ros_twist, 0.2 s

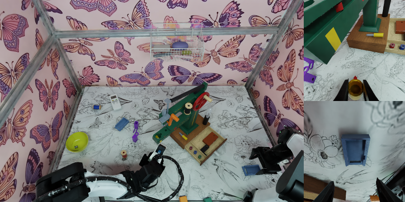R 173 -387 69, -1 25 -97, -100 -7 0, 64. L 222 51 96, 83 -37 -42, -48 -86 -18, 23. Camera -108 70 880, 64 1 -77, 0 -100 -2

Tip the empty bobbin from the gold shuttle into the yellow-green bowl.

right_twist: {linear: {x: 0.000, y: 0.000, z: 0.000}, angular: {x: 0.00, y: 0.00, z: 0.00}}
right_gripper: {position: 0.065}
left_twist: {linear: {x: 0.001, y: -0.002, z: 0.000}, angular: {x: -0.03, y: -0.01, z: -0.01}}
left_gripper: {position: 0.012}
